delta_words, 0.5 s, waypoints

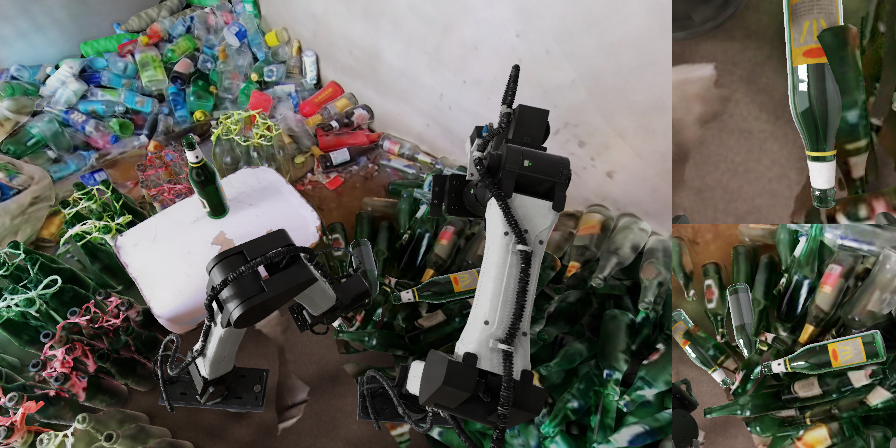R 233 537 382, 2 88 47, 100 2 -8, 94. L -32 925 338, -16 90 40, 86 -7 51, 84. Camera 853, 2 85 53, 100 -2 0

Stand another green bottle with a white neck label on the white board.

R right 0 L right 17 down 76 away 31 tipaway 11 ccw 3 tipright 8 close 1
